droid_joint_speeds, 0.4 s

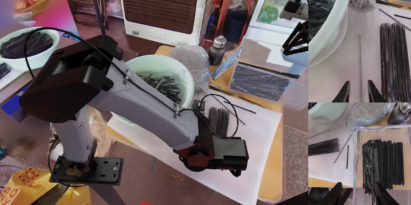R joints 17 100 97 -72 -30 -43, 333 -214 221, 8 54 -84, 90 -40 -18, 50. L joints -93 102 58 -41 -44 -83, 102 82 65, 70 -10 -71, -14 -99 0, 30. Camera -185 172 574, 63 5 -78, 5 -100 -3

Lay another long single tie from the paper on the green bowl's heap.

[0.00, 0.00, 0.00, 0.00, 0.00, 0.00, 0.45, 0.00, 0.10, -0.05, 0.18, -0.06, 0.00, 0.68]
